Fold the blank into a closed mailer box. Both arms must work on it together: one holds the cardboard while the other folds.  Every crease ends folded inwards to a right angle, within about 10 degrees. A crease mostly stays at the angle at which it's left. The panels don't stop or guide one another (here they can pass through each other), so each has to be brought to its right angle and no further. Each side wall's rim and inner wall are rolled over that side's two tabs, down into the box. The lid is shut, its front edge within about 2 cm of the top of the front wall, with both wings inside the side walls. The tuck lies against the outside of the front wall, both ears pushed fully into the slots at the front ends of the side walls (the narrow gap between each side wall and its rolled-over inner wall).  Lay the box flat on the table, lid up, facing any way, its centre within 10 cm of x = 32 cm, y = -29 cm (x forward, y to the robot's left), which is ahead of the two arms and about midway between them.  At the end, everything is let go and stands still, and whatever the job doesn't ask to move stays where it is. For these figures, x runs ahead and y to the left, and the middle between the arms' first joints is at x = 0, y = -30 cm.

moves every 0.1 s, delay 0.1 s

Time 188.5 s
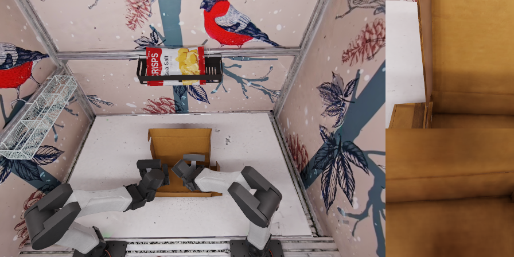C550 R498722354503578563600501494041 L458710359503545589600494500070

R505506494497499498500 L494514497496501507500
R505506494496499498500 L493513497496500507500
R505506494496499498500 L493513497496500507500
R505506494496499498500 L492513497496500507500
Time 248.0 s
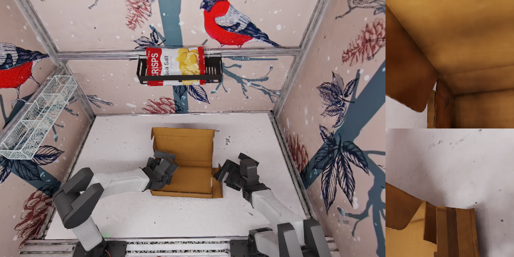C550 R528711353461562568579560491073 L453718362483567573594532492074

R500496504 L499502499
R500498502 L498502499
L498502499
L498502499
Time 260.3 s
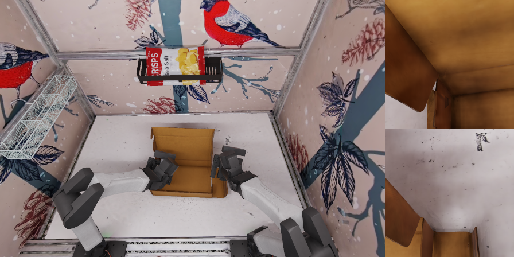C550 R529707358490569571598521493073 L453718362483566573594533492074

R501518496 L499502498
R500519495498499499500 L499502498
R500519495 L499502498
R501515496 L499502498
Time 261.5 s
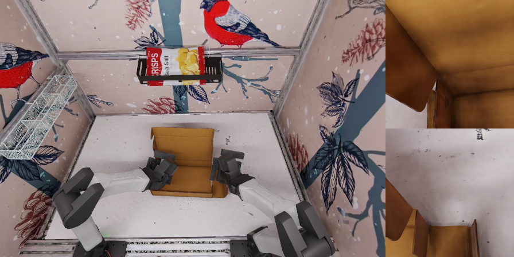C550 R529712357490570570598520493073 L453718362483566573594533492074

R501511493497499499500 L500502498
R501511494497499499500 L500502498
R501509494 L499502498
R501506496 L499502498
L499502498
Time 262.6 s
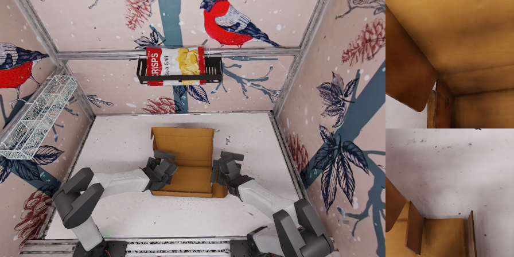C550 R529715356491572569598519493073 L453718362483566573594533492074

R494504499499502500500 L499502498
R497503499498503499500 L499502498
R500500500499503499500 L500502498
R499496502500504499500 L500502498
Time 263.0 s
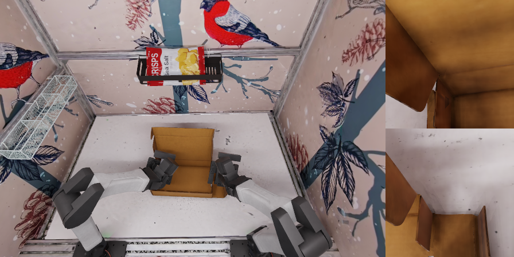C550 R526716355489573568598519495073 L453718362483566573594533492074

R498494502500504499500 L500502498
R495493503500504500500 L499502498
R494492505500504500500 L499502498
R493491506500504500500 L499502498
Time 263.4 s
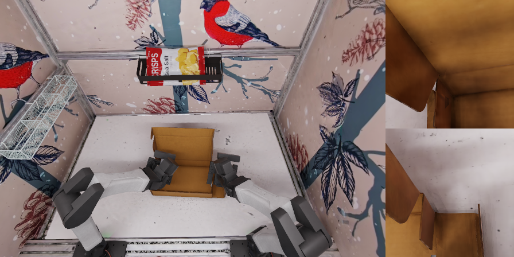C550 R525716354489572568598519495073 L453718362483566573594533492074

R492490507501504500500 L499502498
R491490507501504500500 L499502498
R492490507501504500500 L499502498
R492491508501504500500 L499502498
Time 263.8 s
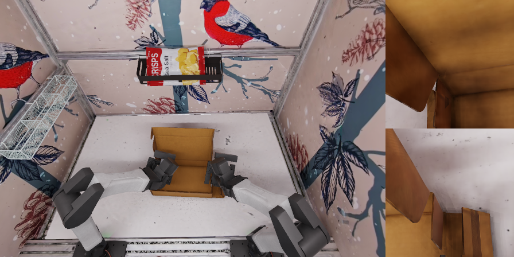C550 R522716355489572568598519495073 L453718362483566573594533492074

R493492508501504500500 L499502498
R493493508501503500500 L499502498
R493493508501503500500 L499502498
R493493508502503500500 L499502498
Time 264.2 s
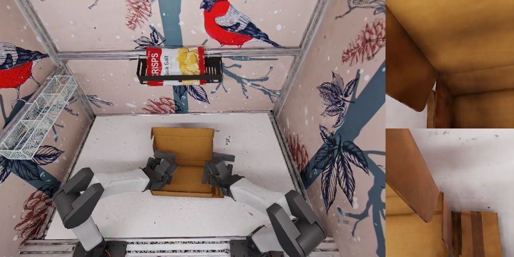C550 R520716355489573568598520495073 L453718362483566573594533492074

R493493509502503500500 L499502498
R494493509503503501500 L499502498
R494493511503504501500 L499502498
R494493511503504501500 L500502498
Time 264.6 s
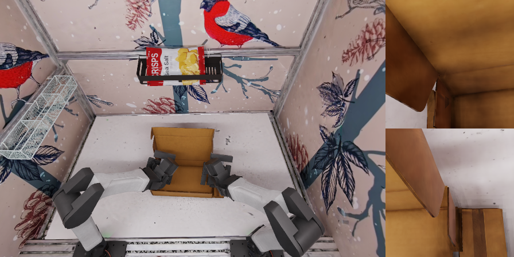C550 R518717354489574567598519496073 L453718362483566573594533492074

R494493510503503500500 L500502498
R495492510503503500500 L499502498
R496491510503503501500 L499502498
R498491509502503500500 L499502498
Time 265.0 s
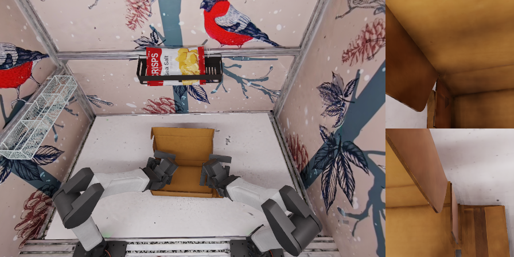C550 R517719354489574566598518496073 L453718362483566573594533492074

R499492507501503500500 L500502498
R501490506501502499500 L499502498
R502488504500501499500 L499502498
R503485505 L499502498
R505481505501499499500 L499502498
R508479506502499500500 L499502498
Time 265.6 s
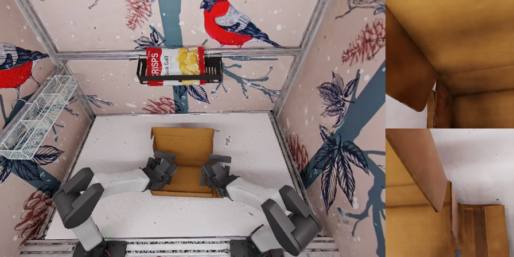C550 R517719353489575566598518496073 L453718362483566573594533492074

R511478507503498501500 L499502498
R515481508503499501500 L500502498
R516485506503499501500 L500502498
R512491502 L499502498
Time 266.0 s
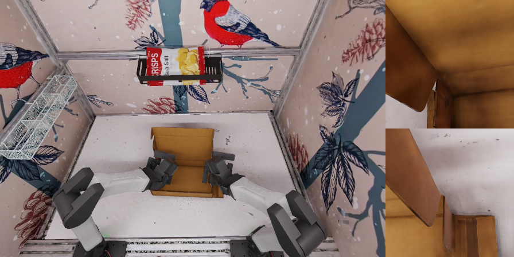C550 R521715356489572568598519496073 L453718362483566573594533492074

R511495500501500500500 L499502498
R510499500 L499502498
R509499501501501500500 L499502498
R508498501 L499502498
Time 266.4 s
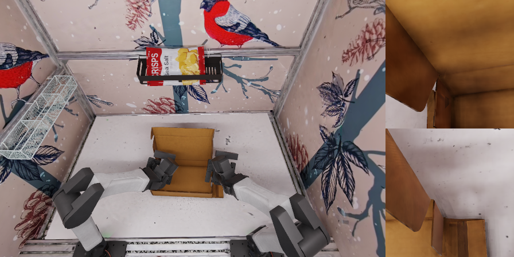C550 R523715356489572568598519495073 L453718362483566573594533492074

R506499502502501501500 L499502498
R506499501501501500500 L500502497
R505499500 L499502498
R504498501 L499502498
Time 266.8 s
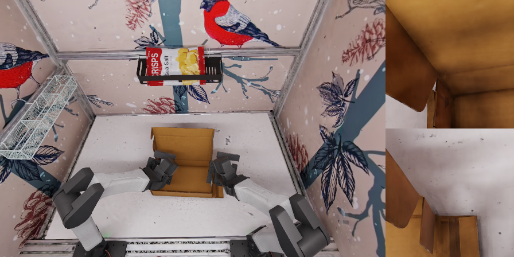C550 R525716355490573568598519494073 L453718362483566573594533492074

R503498501 L499502498
R503496502 L500502498
R502495503 L499502498
R502495503 L499502498
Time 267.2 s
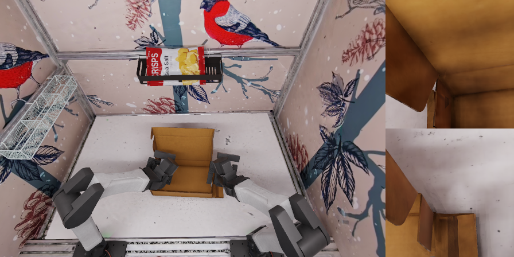C550 R525717355490573568598519494073 L453718362483566573594533492074

R502495502 L499502498
R502495502 L499502498
R502495502 L499502498
R501497501 L499502498
L499502498
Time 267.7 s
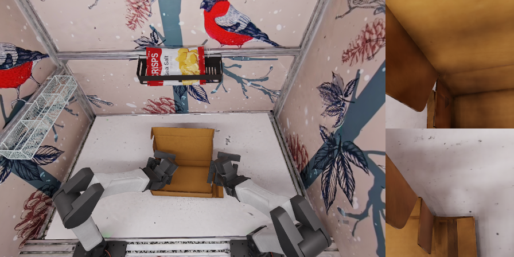C550 R526716356490572569598519494073 L453718362483566573594533492074

L499502498
L499502498
R502500499499500500487 L499502498
R504500499499500500487 L499502498
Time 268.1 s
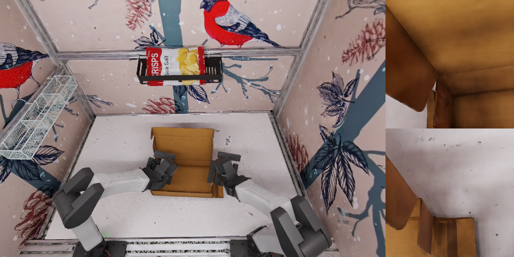C550 R526716356490572569598519494069 L453718362483566573594533492074

R507500499499500500479 L500502498
R508501498499500500491 L500502497
R509504497499500499476 L500502498
R510505496498499499493 L499502498
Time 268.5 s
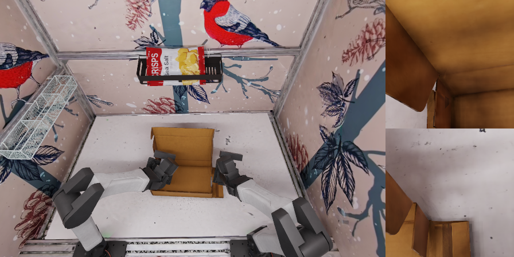C550 R528715356490571569598520493037 L453718362483566573594533492074

R510505496499499500477 L499502498
R509503498499499500493 L499502498
R507503498500499500476 L499502498
R504502499500499500493 L499502498
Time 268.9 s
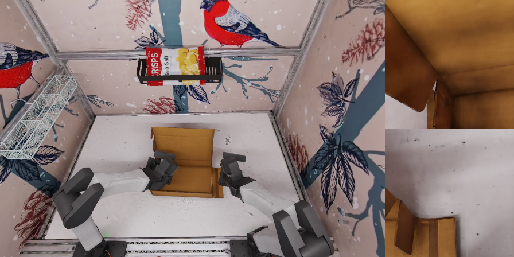C550 R531716355491572569598519492007 L453718362483566573594533492074

R503503499500499501495 L499502498
R502503500 L499502498
R501502501 L499502498
R499503500 L499502498
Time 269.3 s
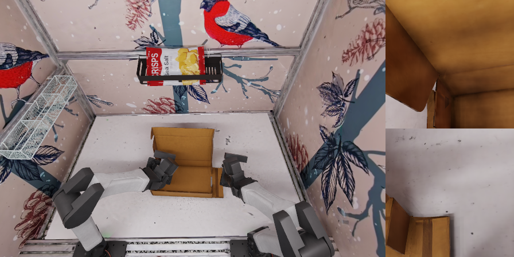C550 R533717355491572568598519493000 L453718362483566573594533492074

R498503500 L499502498
R499504500 L499502498
R499504500 L499502498
R499505500 L499502498
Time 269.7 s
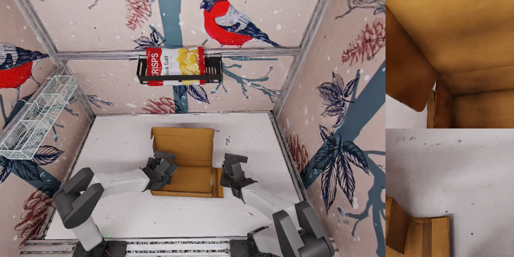C550 R533718355491572569598519493000 L453718362483566573594533492074

R499506500 L499502498
R499507500 L499502498
R499507500 L499502497
R499508499 L500502497
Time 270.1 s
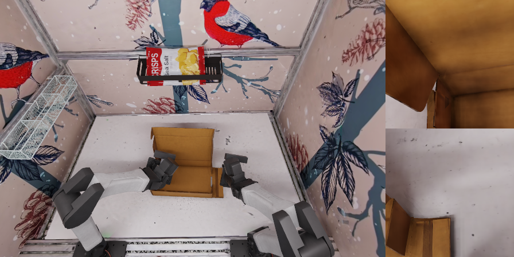C550 R533718355490571570598520494000 L453718362483566573594533492074

R500509498 L499502498
R500510498 L499502498
R500510498497499499500 L499502498
R500510498 L499502498
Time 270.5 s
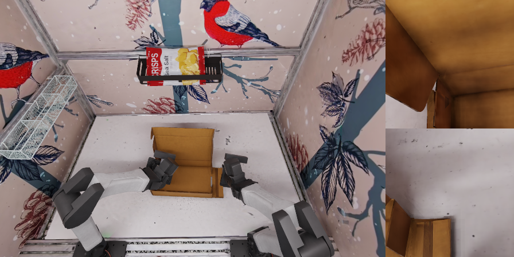C550 R533718356490571570598520494000 L453718362483566573594533492074

R500509498 L499502498
R500509498 L499502498
R500509498 L499502498
R500509498 L499502498
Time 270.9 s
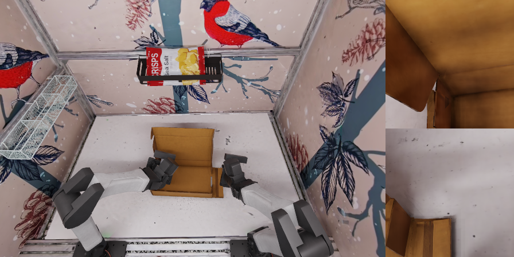C550 R533718356490571570598520494000 L453718362483566573594533492074

R500508498 L499502498
R500508498 L500502498
R500506498 L499502498
R500504498 L499502498
